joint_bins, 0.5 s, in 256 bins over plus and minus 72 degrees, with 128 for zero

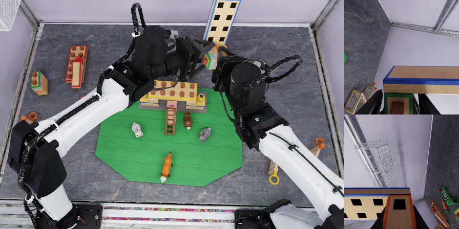R joints 27 79 55 9 14 105, 417 -135 271, 95 21 -24, -27 15 -95, 31. L joints -39 108 91 -1 21 -91, 414 -100 278, 47 -83 -29, 28 -17 94, 51. Camera -1 -28 863, 38 3 -93, 3 -100 -2

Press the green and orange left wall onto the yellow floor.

128 128 128 128 128 128 0 128 128 128 128 128 128 132
